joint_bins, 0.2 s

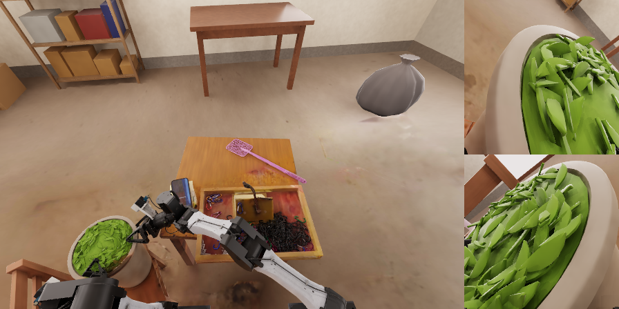R joints 57 163 133 10 -48 22, 266 418 70, -29 93 -23, 79 10 -60, 91. L joints 93 99 26 28 63 2, 136 532 66, 87 36 -33, 49 -63 61, 95. Camera -48 47 827, 68 -1 -73, -2 -100 -1

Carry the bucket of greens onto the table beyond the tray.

128 128 128 128 129 127 245 128 127 129 128 128 129 255
